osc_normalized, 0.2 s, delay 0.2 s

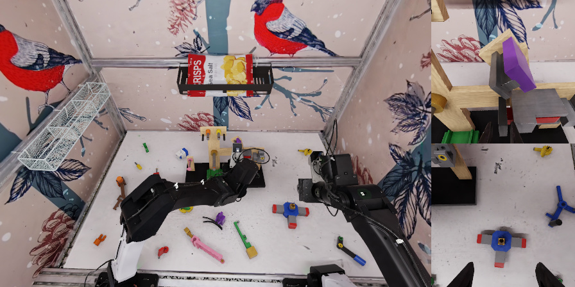R 250 -286 214, 60 1 -80, 1 -100 -1, 60. L 414 -56 162, 96 -1 -29, 0 -100 0, 16. Camera -120 -6 802, 70 4 -72, 3 -100 -2

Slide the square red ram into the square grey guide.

[0.000, 0.000, 0.000, 0.000, 0.000, 0.000, -0.31, 0.000, -0.002, 0.000, 0.000, 0.000, 0.000, 0.56]
